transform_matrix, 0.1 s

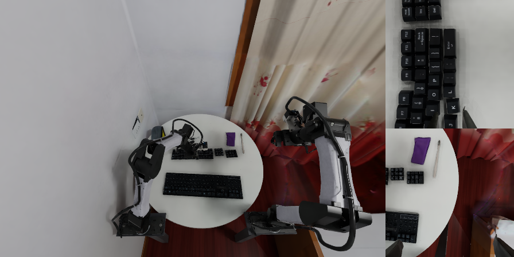R 275 -347 319, 46 2 -89, 3 -100 -1, 92. L 375 40 43, 2 -50 -87, -100 0 -2, 22. Camera -127 53 883, 65 1 -76, -1 -100 -2
right matrix: 0.886 0.032 0.463 0.275 0.024 -0.999 0.023 -0.347 0.464 -0.009 -0.886 0.319; gripper: 0.092
left matrix: -0.010 -1.000 0.016 0.375 -0.868 0.001 -0.497 0.040 0.497 -0.019 -0.867 0.043; gripper: 0.022

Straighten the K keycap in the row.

right matrix: 0.885 0.034 0.464 0.275 0.026 -0.999 0.023 -0.347 0.465 -0.008 -0.885 0.319
left matrix: 0.002 -1.000 -0.003 0.373 -0.870 0.000 -0.492 0.035 0.492 0.004 -0.870 0.032
